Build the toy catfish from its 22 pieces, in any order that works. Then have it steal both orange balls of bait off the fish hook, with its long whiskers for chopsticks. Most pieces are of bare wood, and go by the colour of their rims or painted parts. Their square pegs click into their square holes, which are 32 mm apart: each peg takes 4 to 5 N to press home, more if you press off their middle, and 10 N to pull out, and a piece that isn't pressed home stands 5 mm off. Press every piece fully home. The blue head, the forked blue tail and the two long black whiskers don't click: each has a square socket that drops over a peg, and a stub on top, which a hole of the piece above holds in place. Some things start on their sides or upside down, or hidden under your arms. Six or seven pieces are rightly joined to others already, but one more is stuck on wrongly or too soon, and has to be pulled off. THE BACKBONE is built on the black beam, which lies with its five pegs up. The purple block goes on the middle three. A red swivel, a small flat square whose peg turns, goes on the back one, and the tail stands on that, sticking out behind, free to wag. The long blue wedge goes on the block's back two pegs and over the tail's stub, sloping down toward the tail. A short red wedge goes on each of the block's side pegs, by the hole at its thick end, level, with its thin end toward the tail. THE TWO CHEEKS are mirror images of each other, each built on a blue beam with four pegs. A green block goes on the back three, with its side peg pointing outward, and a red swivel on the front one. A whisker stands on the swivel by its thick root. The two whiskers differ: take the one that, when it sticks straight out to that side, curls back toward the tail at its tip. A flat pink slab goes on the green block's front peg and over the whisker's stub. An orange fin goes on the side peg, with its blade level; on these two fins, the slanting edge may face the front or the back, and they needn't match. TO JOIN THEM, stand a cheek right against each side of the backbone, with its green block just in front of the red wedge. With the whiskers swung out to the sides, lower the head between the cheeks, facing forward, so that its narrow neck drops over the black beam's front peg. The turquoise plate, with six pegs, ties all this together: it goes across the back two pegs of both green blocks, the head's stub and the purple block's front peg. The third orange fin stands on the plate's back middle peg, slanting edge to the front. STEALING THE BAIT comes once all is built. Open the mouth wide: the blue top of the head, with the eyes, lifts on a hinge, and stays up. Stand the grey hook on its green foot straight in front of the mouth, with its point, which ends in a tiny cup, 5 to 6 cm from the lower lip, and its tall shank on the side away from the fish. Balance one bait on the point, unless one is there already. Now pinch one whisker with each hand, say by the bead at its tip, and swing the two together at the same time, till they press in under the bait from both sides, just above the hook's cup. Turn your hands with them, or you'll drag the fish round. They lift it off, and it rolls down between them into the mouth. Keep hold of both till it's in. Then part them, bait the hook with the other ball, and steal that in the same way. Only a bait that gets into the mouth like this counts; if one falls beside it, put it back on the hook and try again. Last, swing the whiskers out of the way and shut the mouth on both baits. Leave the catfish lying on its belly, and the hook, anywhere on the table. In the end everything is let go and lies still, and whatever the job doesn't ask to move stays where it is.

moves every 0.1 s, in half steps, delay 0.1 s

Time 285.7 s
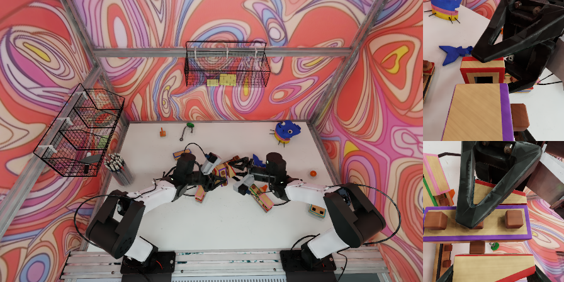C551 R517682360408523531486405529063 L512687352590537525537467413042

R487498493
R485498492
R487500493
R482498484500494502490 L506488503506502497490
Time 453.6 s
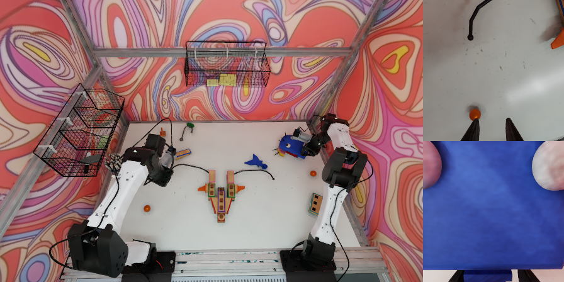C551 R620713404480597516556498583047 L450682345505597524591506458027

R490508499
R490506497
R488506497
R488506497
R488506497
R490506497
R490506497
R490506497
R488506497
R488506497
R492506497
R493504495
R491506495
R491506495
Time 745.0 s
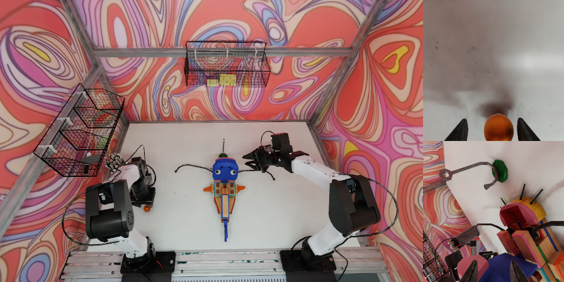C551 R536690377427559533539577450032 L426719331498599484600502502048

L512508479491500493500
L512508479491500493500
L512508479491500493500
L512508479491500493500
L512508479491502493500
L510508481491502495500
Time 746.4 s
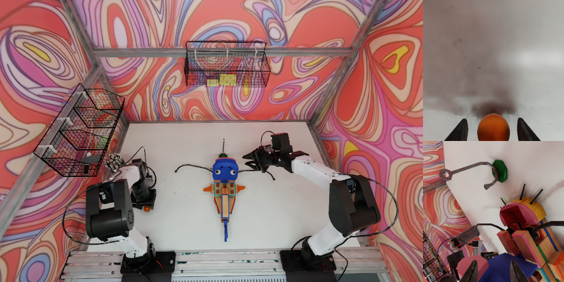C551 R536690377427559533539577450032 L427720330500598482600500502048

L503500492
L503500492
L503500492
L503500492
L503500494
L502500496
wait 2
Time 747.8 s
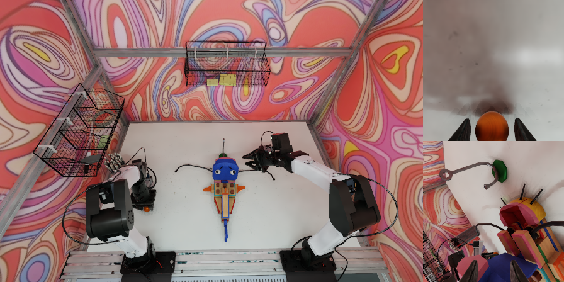C551 R536690377427559533539577450032 L428720329501598481600500502041

L500500500500500500494
L500500500500500500494
L500500500500500500494
L500500500500500500494
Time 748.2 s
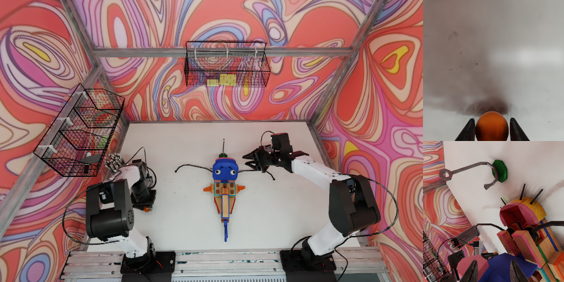C551 R536690377427559533539577450032 L428720329501598481600500502032

L500500500500500500494
L500500500500500500494
L500500500500500500494
L500500500500500500495
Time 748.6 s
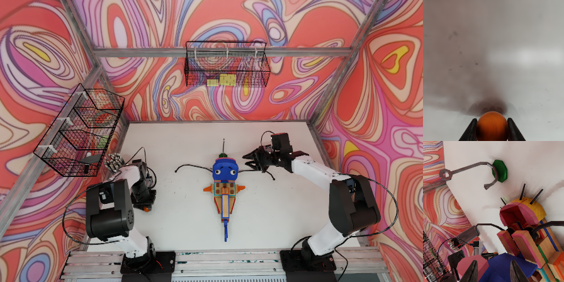C551 R536690377427559533539577450032 L428720329501598481600500502029

L500500500500500500507
L499468506504500500500
L497438512508500501500
L509396521510504501500
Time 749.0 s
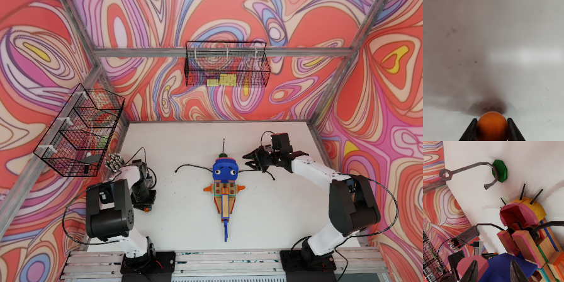C551 R536690377427559533539577450032 L428719328501598479600499502029

L518364532516506502500
L545344539518512498500
L569338538516514496500
L601372559517514490500
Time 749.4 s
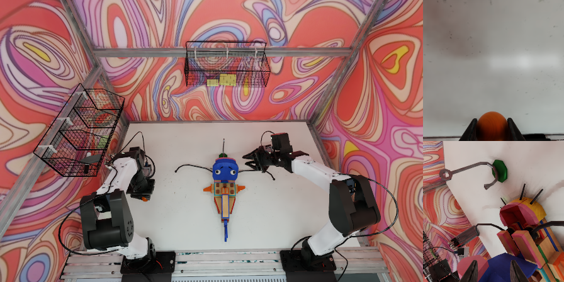C551 R536690377427559533539577450032 L432697337500600490600500496029

L624408576518514486500
L641454590520508482500
L647480604524502477500
L651488617529496472500
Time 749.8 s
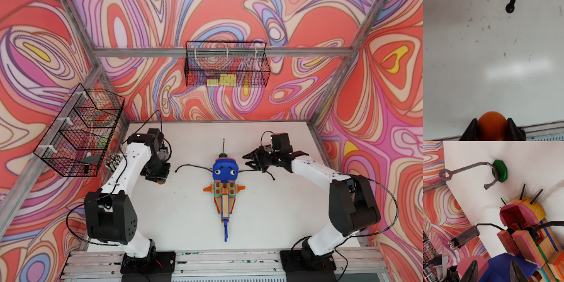C551 R536690377427559533539577450032 L452688348506600498599494485029

L654484633534492468500
L660480644538488463500
L664480648538486459500
L666478648533484456500
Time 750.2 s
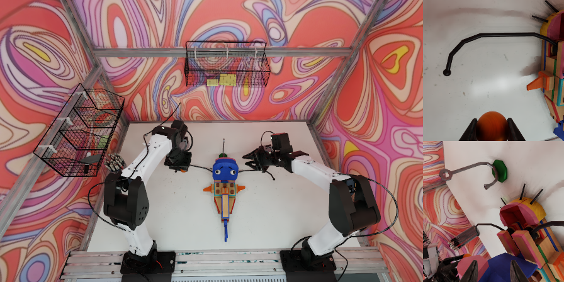C551 R536690377427559533539577450032 L475689365519598509597482486029

L666474648533484454500
L668476647531484452500
L670480643528484450500
L656500629525486453500
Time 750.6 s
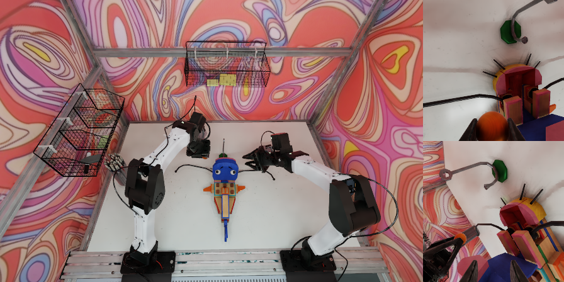C551 R536690377427559533539577450032 L498691385535592520594466490029

L638518613521488457500
L593534576517492470500
L558538552514496478500
L536510534514498484500
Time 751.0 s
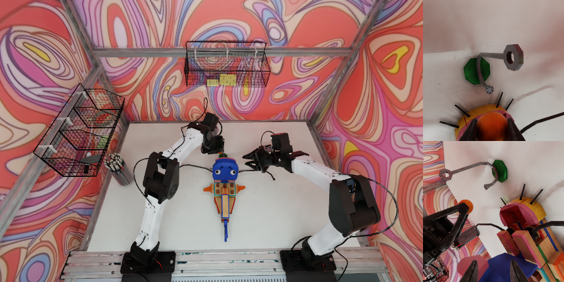C551 R536690377427559533539577450032 L511701395545586523589455494029

L527494527515500488500
L527484527515500488500
L525484523513500490500
L522488520511500493500
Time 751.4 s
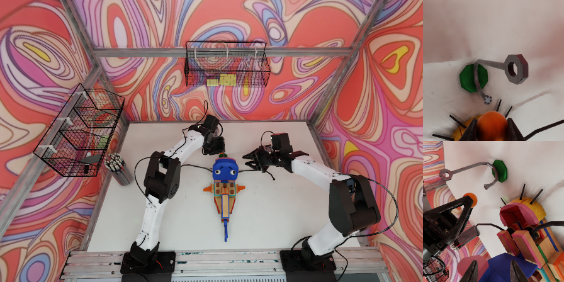C551 R536690377427559533539577450032 L512702396546585525588454494029

L520488518511500493500
L520488518511502493500
L520488518511502493500
L520484520511502493500
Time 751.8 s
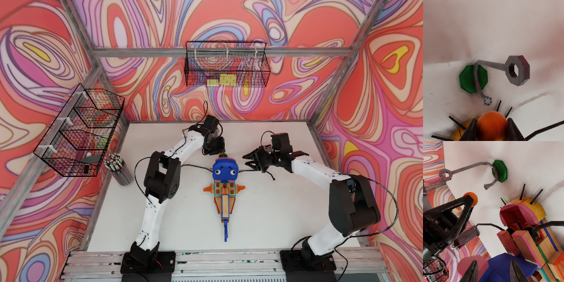C551 R536690377427559533539577450032 L512702396546585525588453495029

L520484520511502493500
L520484520511502493500
L520486518511502493500
L520484518511502493500
L522486518511502493500
L522490518511500493500
L522496518511500493500
L522500520511500493500
L524502519513500492500
L525502521513500492500
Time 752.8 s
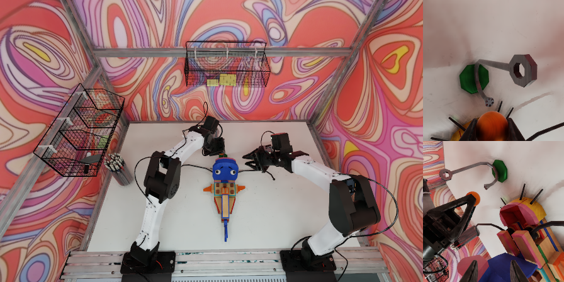C551 R536690377427559533539577450032 L513704396547585525588453495029

L526504519513500492500
L527496521513500492500
L526492519513502492500
L524488519511502495500
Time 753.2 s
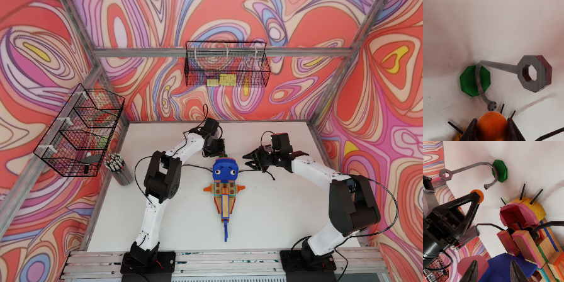C551 R536690377427559533539577450032 L513706396547584526588452496029

L522490520511502495500
L522490518511502495500
L522490518511502495500
L522488518511502495500
L522488518511502495500
L522488518511502495500
L522488518511502495500
L522488518511502495500
L520490516509502495500
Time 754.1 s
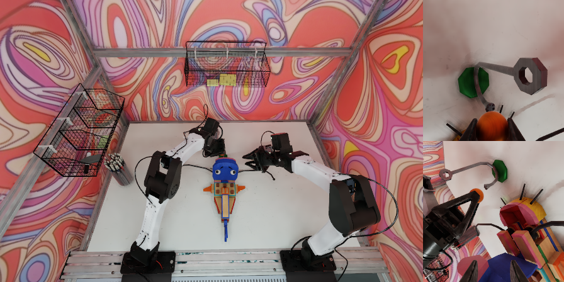C551 R536690377427559533539577450032 L514706396548583527587452494029

L514492514507500495500
L507492511506500497500
L503492510
L503492508
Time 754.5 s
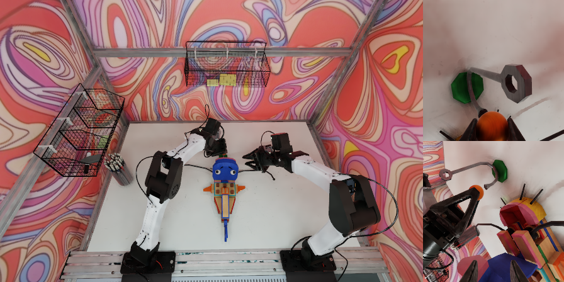C551 R536690377427559533539577450032 L515706397549583528587451493029

L503492508
L503492506
L503492508
L503492508
L503492508
L503492508
L503492508
L503492506
L503492506
L501492506
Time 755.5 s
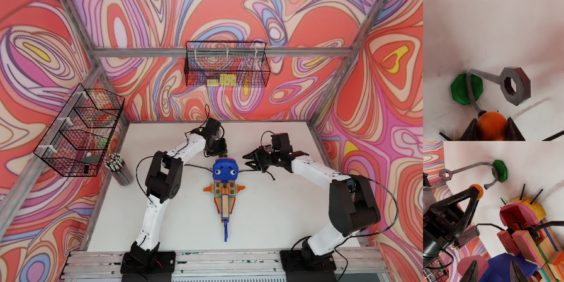C551 R536690377427559533539577450032 L516706397549582528587451493029

L500492504
L500494504
L502494504
L503496506
L503496506
L502496504
L502496504
L502496504
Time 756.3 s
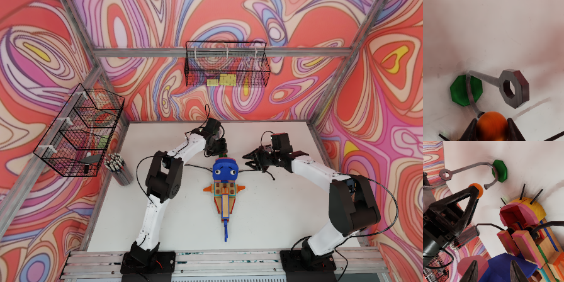C551 R536690377427559533539577450032 L516706398549582529587451492029

L500496504
L502496504
L500494502
L500496502
L500496502
L500496502
L500496502
L500496502
L500496502
L500502500
L500508500498500500500
L500508500
L500512498
L500512498
L500508498
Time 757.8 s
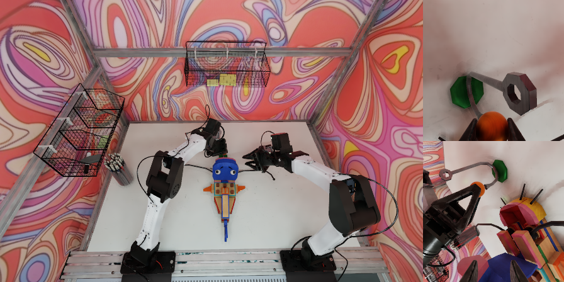C551 R536690377427559533539577450032 L516707398549582528587451493029

L500508498498500500500
L500508496
L498510496
L498508496
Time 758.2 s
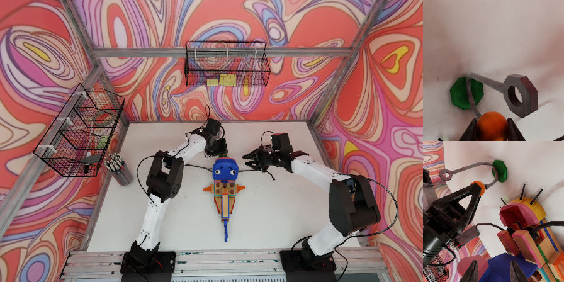C551 R536690377427559533539577450032 L516707398549582529587451493029

L498506496
L500506496
L498506496
L500506496
L500506496
L498506496
L498506496
L498506496
L500506496
L498506496
L500500496
L500496496500498500500
L500492496502496500500
L500486496
L500488496
L498488496
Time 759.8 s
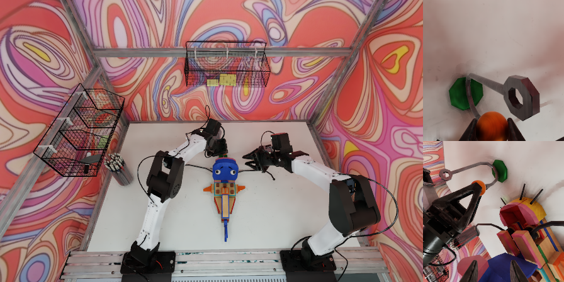C551 R536690377427559533539577450032 L516707398549582529587450494029

L496488496
L496488496
L496488496
L498488496
L498488496
L498488496
L498488496
L498488496
L497488494
L498488496
L498488496
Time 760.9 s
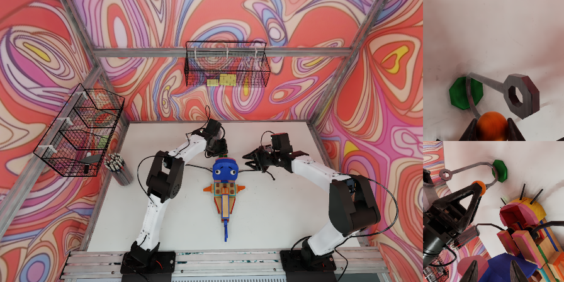C551 R536690377427559533539577450032 L516707398549582529587451494029

L498488498
L498488498
L498488498
L498486500504500500500
L498486500
L500488502
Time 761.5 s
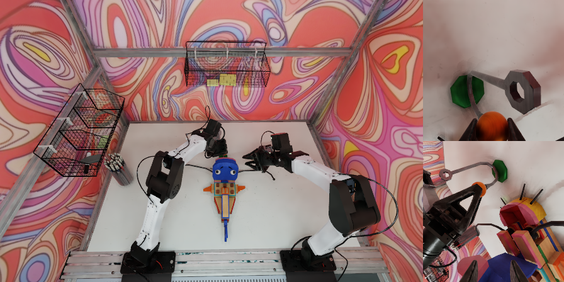C551 R536690377427559533539577450032 L516707397548583530587451494029

L500490504
L500492504
L500492504
L502490504
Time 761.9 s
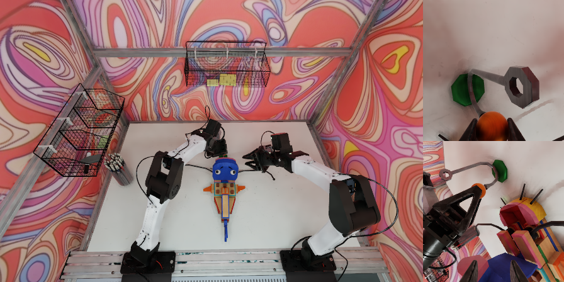C551 R536690377427559533539577450032 L516707397548583530587452494029

L503488506
L503488506
L503488506
L503488506
L503488506
L503490506
L503490506
L502492504
L500494504
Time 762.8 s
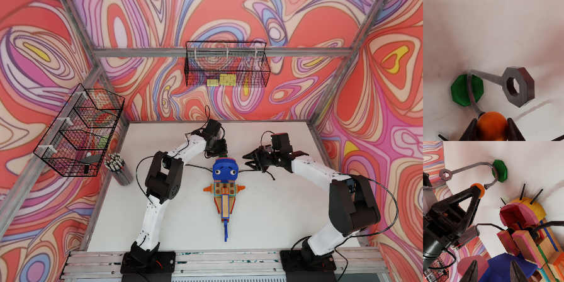C551 R536690377427559533539577450032 L516706397548582530587451494029

L500496502
L500496502
L500496502
hold
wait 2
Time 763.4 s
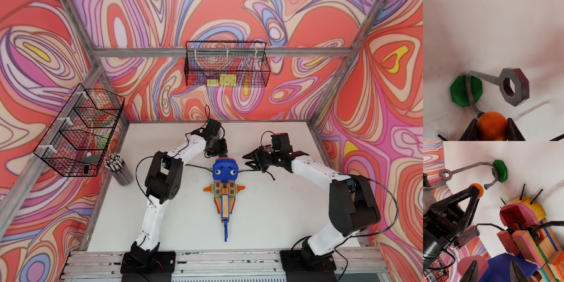C551 R536690377427559533539577450032 L516706398549582531587451493029

hold
L500504500
L500510498498500500500
L500514498
L500516498496500502500
L500516498
L500516498
